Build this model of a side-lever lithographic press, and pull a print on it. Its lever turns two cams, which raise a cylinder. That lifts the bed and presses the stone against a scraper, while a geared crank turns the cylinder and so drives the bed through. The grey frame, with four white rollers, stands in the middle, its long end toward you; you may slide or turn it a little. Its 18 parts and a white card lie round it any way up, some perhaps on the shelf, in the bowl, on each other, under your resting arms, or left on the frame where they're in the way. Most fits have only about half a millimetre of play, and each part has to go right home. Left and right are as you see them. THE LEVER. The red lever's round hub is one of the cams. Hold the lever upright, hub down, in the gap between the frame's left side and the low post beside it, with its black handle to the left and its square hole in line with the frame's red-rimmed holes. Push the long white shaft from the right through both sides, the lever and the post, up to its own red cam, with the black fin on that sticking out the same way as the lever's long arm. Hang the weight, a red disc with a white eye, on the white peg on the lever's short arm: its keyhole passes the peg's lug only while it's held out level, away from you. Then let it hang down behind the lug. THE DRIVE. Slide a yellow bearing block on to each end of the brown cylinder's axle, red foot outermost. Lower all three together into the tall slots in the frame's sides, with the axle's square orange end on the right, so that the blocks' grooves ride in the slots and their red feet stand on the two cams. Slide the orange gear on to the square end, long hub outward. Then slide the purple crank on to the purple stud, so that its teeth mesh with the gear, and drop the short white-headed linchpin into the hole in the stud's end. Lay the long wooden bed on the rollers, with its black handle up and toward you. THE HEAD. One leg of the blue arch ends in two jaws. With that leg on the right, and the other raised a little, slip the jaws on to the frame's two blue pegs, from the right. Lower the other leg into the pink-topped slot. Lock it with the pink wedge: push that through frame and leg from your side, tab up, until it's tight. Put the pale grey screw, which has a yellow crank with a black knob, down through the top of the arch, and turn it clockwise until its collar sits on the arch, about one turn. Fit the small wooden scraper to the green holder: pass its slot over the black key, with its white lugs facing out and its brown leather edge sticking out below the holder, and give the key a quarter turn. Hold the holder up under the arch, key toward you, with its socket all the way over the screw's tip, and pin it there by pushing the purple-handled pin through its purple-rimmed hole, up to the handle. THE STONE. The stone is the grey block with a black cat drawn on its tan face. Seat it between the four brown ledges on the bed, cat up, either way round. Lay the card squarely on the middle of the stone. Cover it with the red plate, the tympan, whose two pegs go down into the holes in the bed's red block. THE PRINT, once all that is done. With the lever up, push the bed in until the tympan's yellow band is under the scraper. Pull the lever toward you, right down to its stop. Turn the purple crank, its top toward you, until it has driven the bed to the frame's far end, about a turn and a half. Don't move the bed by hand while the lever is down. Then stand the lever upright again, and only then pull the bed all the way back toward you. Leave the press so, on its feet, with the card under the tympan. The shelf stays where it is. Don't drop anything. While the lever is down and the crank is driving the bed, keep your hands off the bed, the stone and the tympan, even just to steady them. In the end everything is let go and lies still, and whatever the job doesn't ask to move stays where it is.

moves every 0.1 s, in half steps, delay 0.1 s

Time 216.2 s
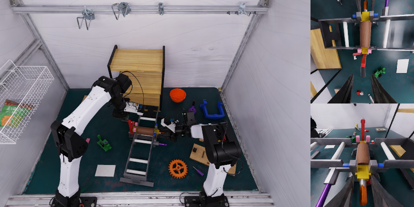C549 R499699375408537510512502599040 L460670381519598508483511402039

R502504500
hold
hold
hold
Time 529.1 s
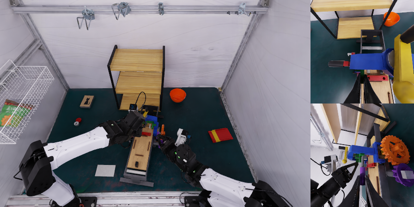C549 R498677356440517578525597498013 L470676374513570570599499484007

R452486515501504506490
R448468523504506509490
R447452527508508515490
R446452525508508515490
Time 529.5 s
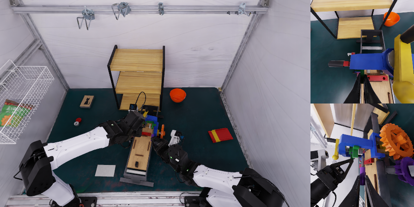C549 R489679357439520577528596497013 L470676374513570570599499484007

R448462525507506511490
R450466524505504511490
R471468532505506511490
R490470537504508509490
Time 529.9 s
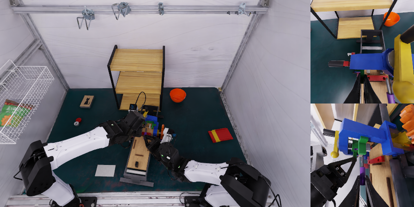C549 R482679359438520576528596497013 L470676374513570570599499484007

R501470531506508509490
R502470524506506509490
R498472519504504509490
R498474517504504509490
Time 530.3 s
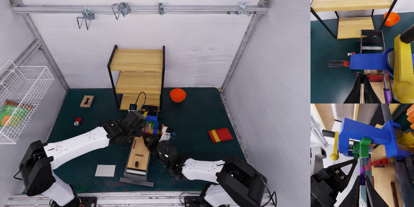C549 R482678360439520577528596497013 L470676374513570570599499484007

R497474515504504509490
R497474515504504509490
R497476513504504507490
R500484508503502505490
